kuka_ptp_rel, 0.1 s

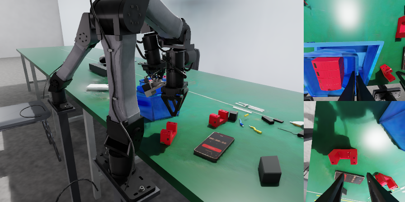R joints 18 88 65 -66 4 -104, 249 -235 92, 1 -5 -100, 85 52 -1, 52. L joints -51 130 130 -79 -4 -51, 320 -53 135, 18 -9 -98, 1 -100 9, 3. Camera -200 -702 361, 56 75 -35, 80 -60 0

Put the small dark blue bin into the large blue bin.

R: PTP_REL {A1 0.13, A2 0.15, A3 -1.45, A4 1.40, A5 -0.06, A6 0.25}
R: GRIP(52.4)
L: PTP_REL {A1 0.09, A2 0.08, A3 -0.96, A4 0.86, A5 0.30, A6 0.10}
L: GRIP(0.0)
